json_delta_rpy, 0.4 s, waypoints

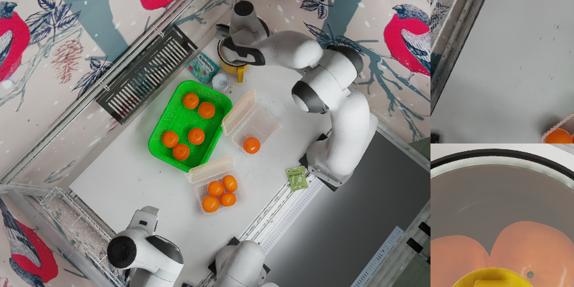R 593 -399 149, 0 0 -100, -92 -40 0, 77. L 299 396 452, 0 0 -100, 42 -91 1, 0. Camera 211 190 1523, 12 -14 -98, -74 -67 1

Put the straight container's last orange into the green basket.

{"right": {"position": {"x": 0.4, "y": 2.4, "z": 29.9}, "rotation": {"roll": -0.1, "pitch": 0.0, "yaw": 0.4}, "grip": 1.00}, "left": {"position": {"x": 0.0, "y": -0.1, "z": -0.1}, "rotation": {"roll": 0.0, "pitch": 0.0, "yaw": -0.1}}}
